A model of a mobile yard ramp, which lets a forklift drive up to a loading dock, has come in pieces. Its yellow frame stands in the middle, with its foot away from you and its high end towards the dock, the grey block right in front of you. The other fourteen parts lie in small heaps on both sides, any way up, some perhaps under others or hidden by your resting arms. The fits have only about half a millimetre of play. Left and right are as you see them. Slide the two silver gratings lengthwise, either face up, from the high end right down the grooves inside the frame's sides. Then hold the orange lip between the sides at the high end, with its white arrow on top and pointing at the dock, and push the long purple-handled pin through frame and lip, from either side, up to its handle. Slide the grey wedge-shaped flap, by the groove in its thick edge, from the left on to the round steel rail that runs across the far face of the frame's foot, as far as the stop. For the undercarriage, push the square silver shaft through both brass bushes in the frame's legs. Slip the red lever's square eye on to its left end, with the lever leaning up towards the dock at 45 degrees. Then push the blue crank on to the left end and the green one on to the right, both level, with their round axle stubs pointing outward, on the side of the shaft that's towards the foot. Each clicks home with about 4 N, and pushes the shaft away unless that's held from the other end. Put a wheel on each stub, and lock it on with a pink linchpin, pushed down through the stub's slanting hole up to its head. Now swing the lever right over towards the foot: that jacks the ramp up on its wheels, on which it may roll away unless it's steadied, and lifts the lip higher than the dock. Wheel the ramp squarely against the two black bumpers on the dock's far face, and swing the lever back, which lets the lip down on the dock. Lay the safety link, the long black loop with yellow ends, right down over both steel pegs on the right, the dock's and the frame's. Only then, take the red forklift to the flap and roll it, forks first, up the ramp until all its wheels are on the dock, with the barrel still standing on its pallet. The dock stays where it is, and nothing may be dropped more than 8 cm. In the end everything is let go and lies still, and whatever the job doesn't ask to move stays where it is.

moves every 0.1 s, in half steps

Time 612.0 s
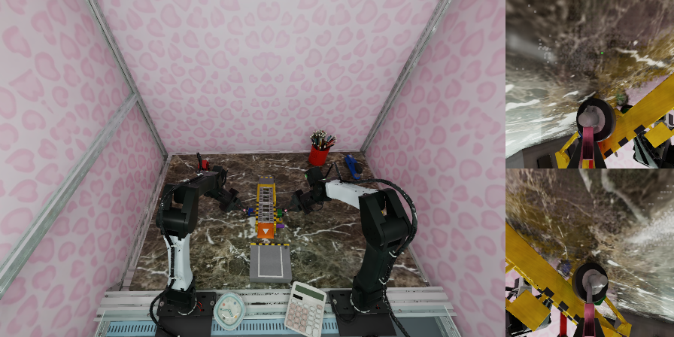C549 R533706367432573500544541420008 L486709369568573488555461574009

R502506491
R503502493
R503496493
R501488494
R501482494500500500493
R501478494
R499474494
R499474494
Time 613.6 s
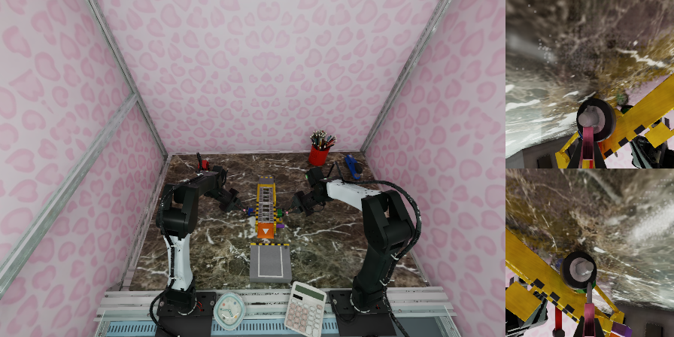C549 R534704363433574497544537418008 L486709369567573488555461574009

R494490518511500504493
R495494513507500503493
R496496511
R499498506
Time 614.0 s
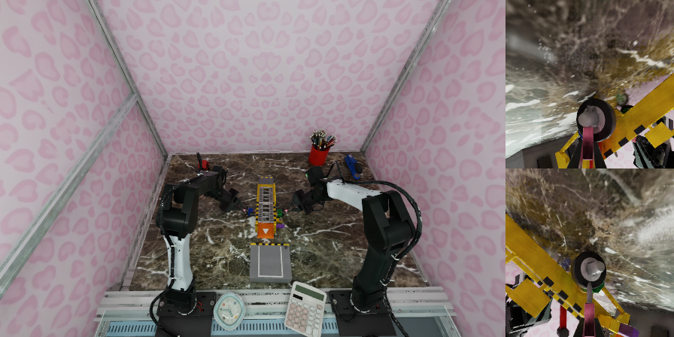C549 R533703365432574500544540419008 L486709369567573488555461574009

R499498504
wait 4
R503506495
R504508491498500498493
R506510490
R510514488495500497493
R510514488495500497493
R510514488
R510514488
R507514486
R507514486
R508514488
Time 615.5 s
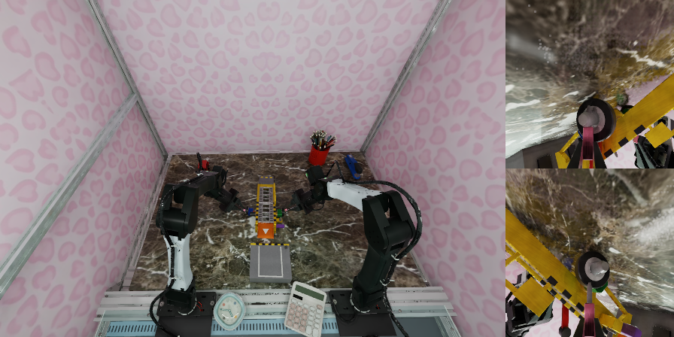C549 R533703365432574500544540420008 L486709369567573488555461574009

R510514488
R508510488
R504508491
R503504495
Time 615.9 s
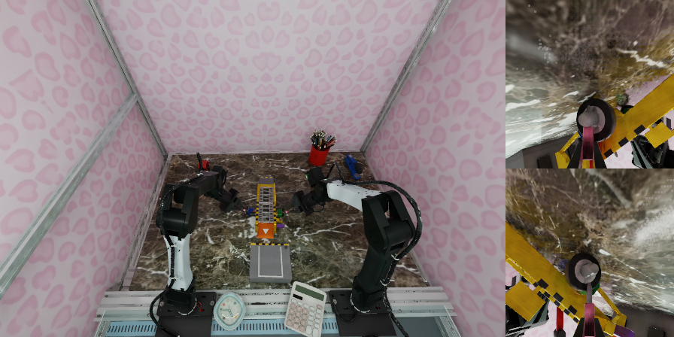C549 R534704364433574499544539419008 L486709369567573488555461574009

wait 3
R502498502
R503498503
R503500503
R501500506
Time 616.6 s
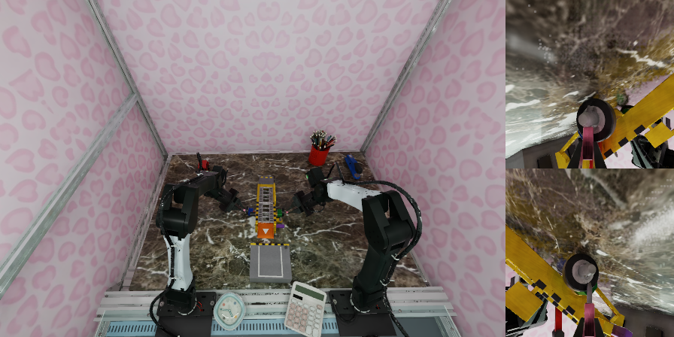C549 R534704364433575499545538419008 L486709369567573488555461574009

R499502506
R499504506
R499504506
R499506506
R500508508
R500508508
R500510508
R498510509
R498512509
R498512509
R499512506
R501512506
R501514504
R497514503
R495514503
R491512504
R493510508
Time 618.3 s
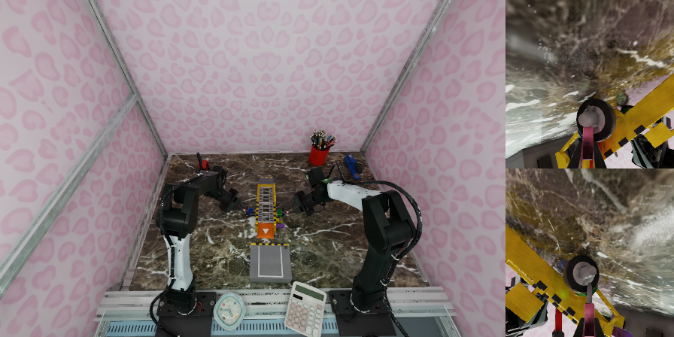C549 R535705364433574499545539419008 L486709369567573488555461574009

R496510511
R500510510
R502510510
R500512508
R497514507
R495514507
R495516507
R495516507
R495516507
R495516507
R495514507
R497512507
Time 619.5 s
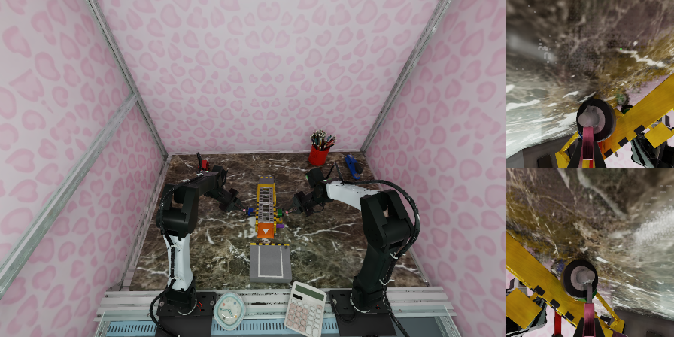C549 R534706364433574498545538419008 L486709369567573488555461574009

R497506507
R497502507
R497498507
R499494506
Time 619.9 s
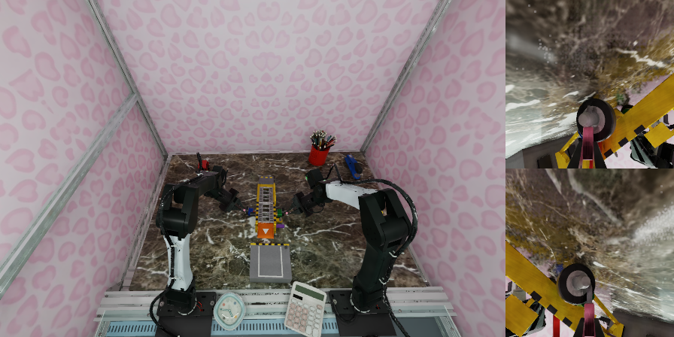C549 R534708364433575498545537419008 L486709369567573488555461574009

R500494508
R499494506
R499494506
R499494506
R499494506
R499494506
R498492502
R500490500
R501486496500500500493
R502482491
R501480487
R503480485
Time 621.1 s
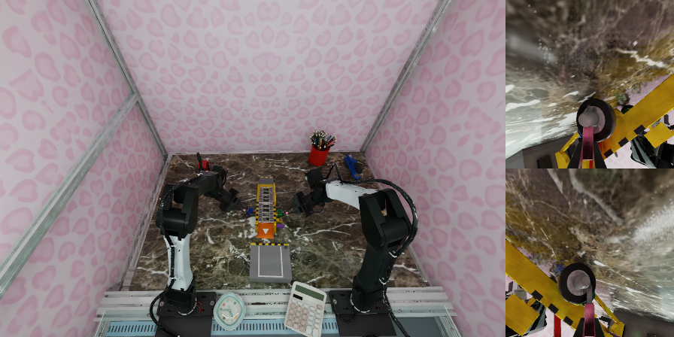C549 R534707364434575498544537418008 L486709370567573488555461574009

R503480487
R503484487
R503488487
R503490485
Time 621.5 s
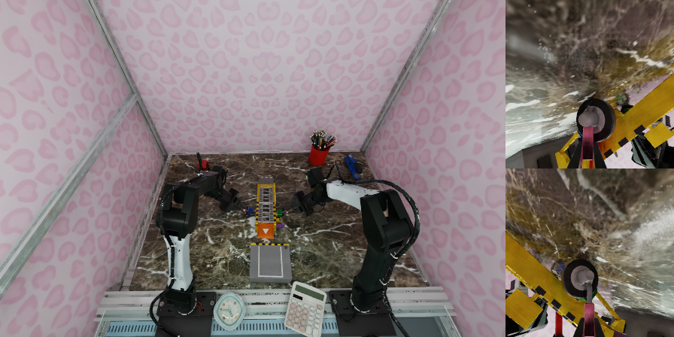C549 R535706364434575499544538419008 L486709370567573488555461574009

R503490485
R503492485
R503500485
R502508483492500500493
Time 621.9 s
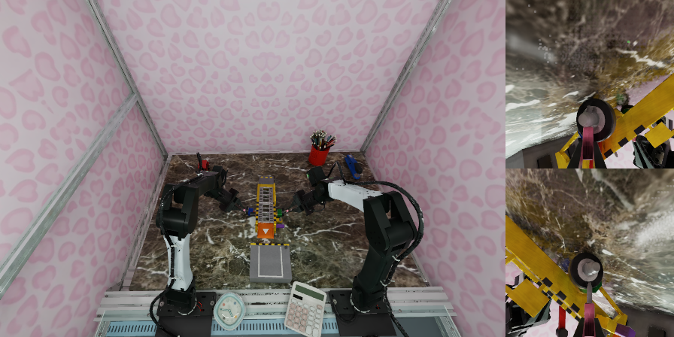C549 R535703364433574500544540419008 L486709370567573488555461574009

R503510485492500500493
R501508487494500499493
R501504494
R500502498
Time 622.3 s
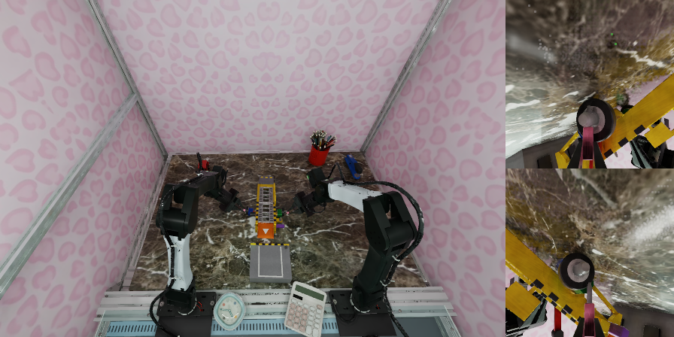C549 R535704363434575498544537418008 L486709370567573488555461574009

R498502498
hold
R497500503500498502493
R493498508502496502493
R490498510
R489496515504494501493
R489496515504494501493
R489496515504494501493
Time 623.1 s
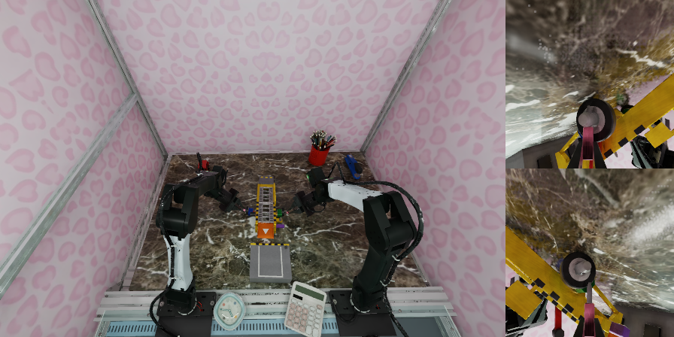C549 R535704363434575498544537419008 L486709370567573488555461574009

R490500510502494502493
R490502510
R490502510
R490500510
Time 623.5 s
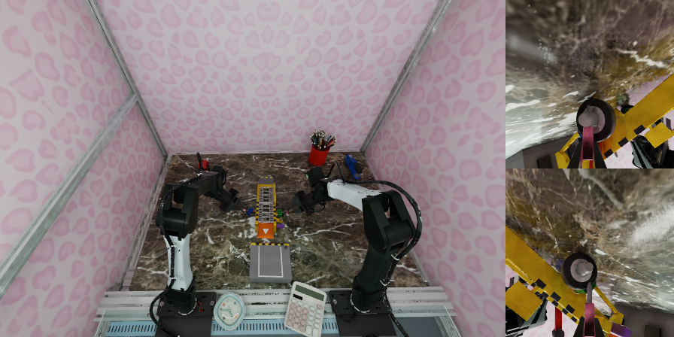C549 R535704364434575498545537419008 L486709370567573488555461574009

R492500508
R495500503
hold
hold
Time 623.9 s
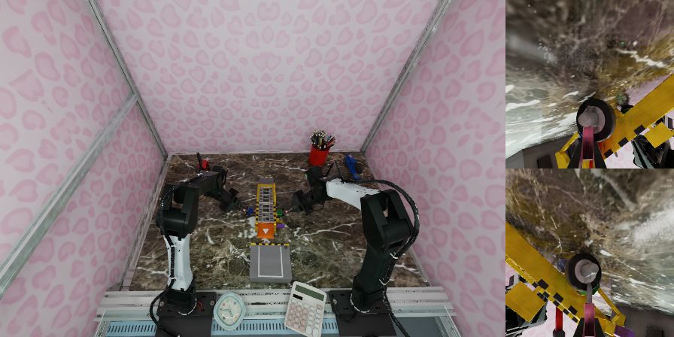C549 R534704364433575497546538420008 L486709370567573488555461574009

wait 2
R498500502
hold
R498500502
R501502504
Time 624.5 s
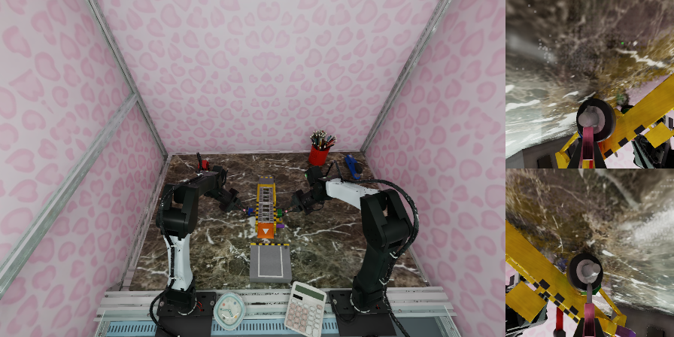C549 R534704365433574497546539420008 L486709370567573488555461574009

R503504503
R503506503
R503506503
R503506503
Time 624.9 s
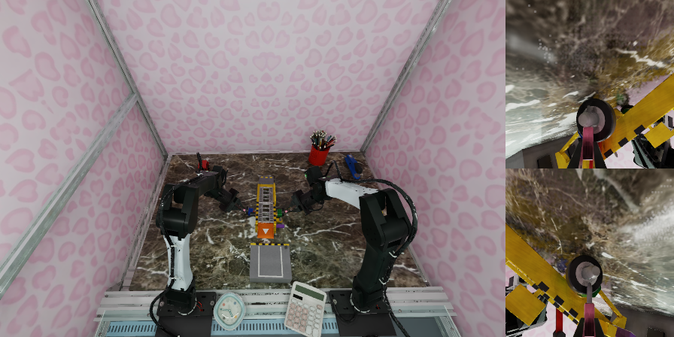C549 R534705365433575497546538420008 L486709370567573488555461574009

R503504505
R501504506
R503504505
R503502505
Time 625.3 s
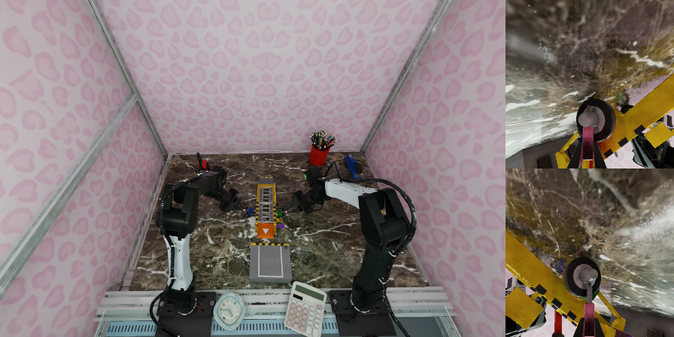C549 R534706365434575496547537420008 L486709370567573488555461574009

R504502507
R504502507
R505502505
R507502505
R503502503
R500504500
R498504500
R498504500
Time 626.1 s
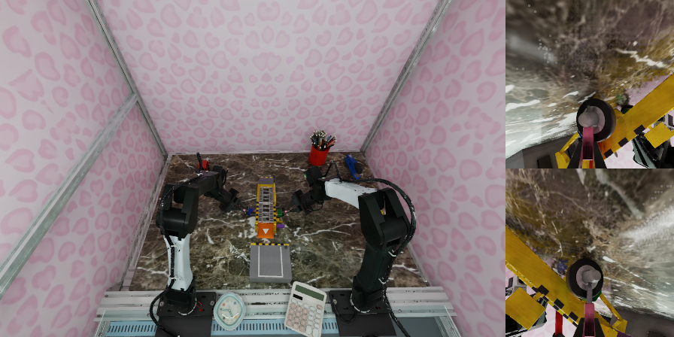C549 R533706365433574497547539420008 L486709370567573488555461574009

R500504502
R501502504
R503502505
R507502505
R505504503
R502506502
R500506502
R503508503
R503508503
R503508503
R503508503
R503508503
R503508503
R503508503
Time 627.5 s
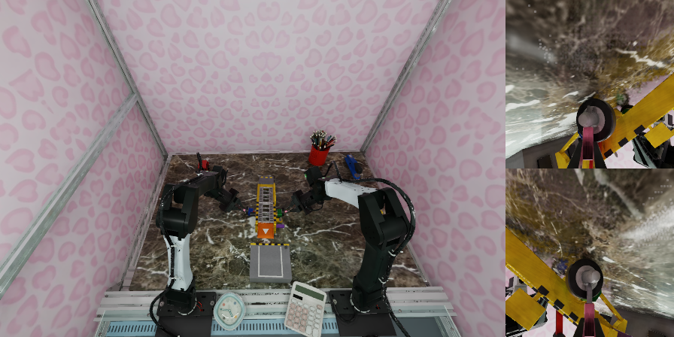C549 R533706365433574496546538420008 L486709370567573488555461574009

R503508503
R502506502
R500504502
hold
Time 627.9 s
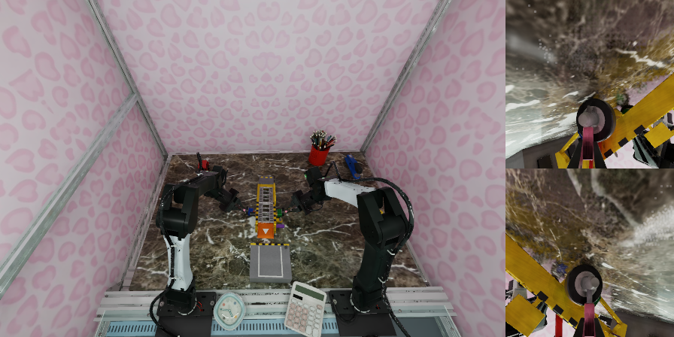C549 R534707366433574497546538420008 L486709370567573488555461574009

hold
hold
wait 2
R500496498
R500496498
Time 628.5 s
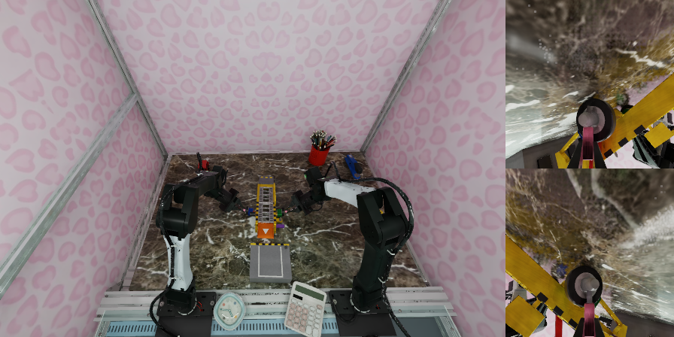C549 R534707366433575497546538420008 L486709370567573488555461574009

R500496498
R500496498
R502500500498500500506
R503504503
R503508505498500498509
R504512507
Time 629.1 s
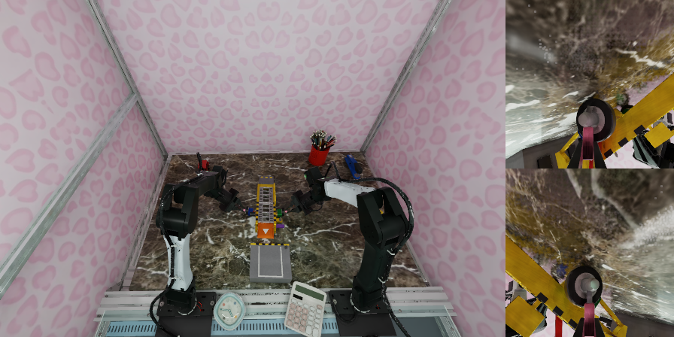C549 R534707366433575497546538420009 L486709370567573488555461574009

R504516509
R502520510
R502516510
R504512507
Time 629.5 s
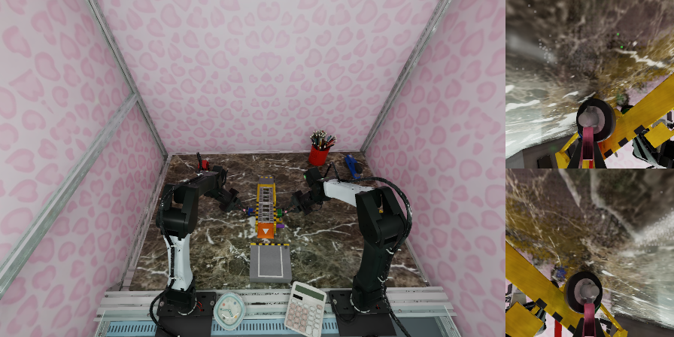C549 R534709367434575497546538420009 L486709370567573488555461574009

R503508505
R503508505
R503508505
R503508505
R503506505
hold
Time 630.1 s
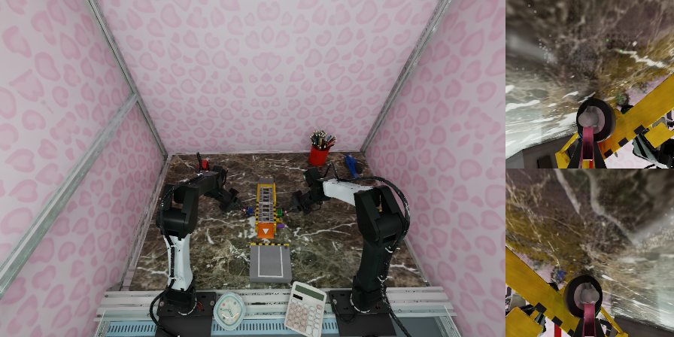C549 R534710367434575497547537420009 L486709370567573488555461574009

hold
hold
hold
hold
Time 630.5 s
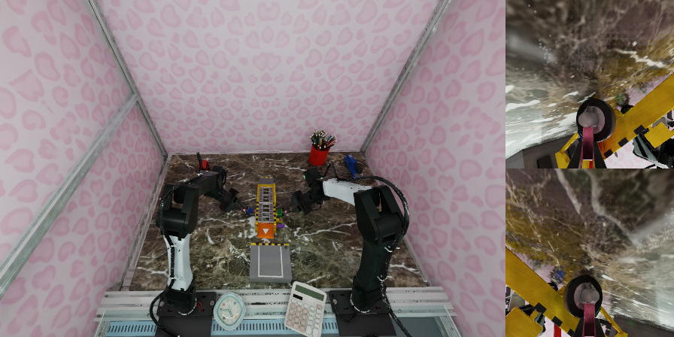C549 R534710367434575496547537420009 L486709370567573488555461574009

R500500500500500500514 L502500500500502500514
R498500498500500500508 L503498497500502500507
L507496496
R498496498 L509492496
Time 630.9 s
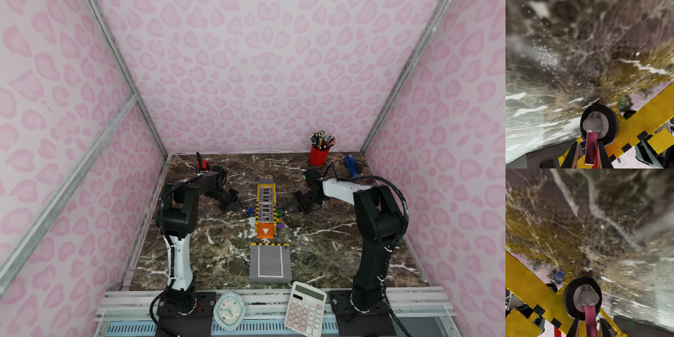C549 R534710367434575496547537420017 L485710370564576489556463574016

R502494500 L507488496498500492500
R504492499 L505486497498500492500
R505488497 L503482497498500492500
R507482496 L501478496498500492500
R511476495 L501470494498500492500
